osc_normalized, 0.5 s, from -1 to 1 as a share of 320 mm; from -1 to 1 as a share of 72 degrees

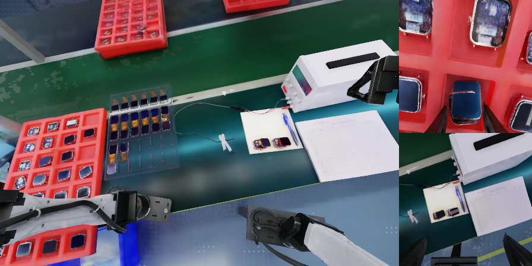R 272 -277 297, 47 -1 -89, -1 -100 1, 92. L -101 560 21, -11 21 -97, 89 45 0, 41. Camera 57 3 547, 37 12 -92, 15 -99 -7

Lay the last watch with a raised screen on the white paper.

[0.000, 0.000, 0.000, 0.000, 0.000, 0.000, -1.00, -0.005, 0.008, 0.042, 0.016, 0.008, 0.002, 0.41]
